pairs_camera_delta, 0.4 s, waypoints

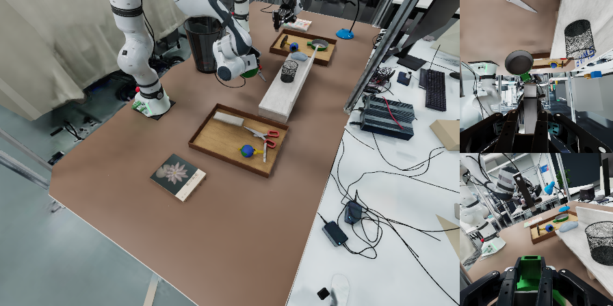R 136 -548 1169, 46 -56 69, 78 62 -2, 33. L 274 -742 1202, -45 87 -22, 87 37 -34, 24. Camera 866, -1 -57 -82

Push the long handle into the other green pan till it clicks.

R: position x=+20 y=-49 z=+19 rotation rx=+5.9 ry=+6.0 rz=-4.8 grip=-33 | L: position x=-36 y=+31 z=-42 rotation rx=-3.6 ry=-10.7 rz=+4.9 grip=-24
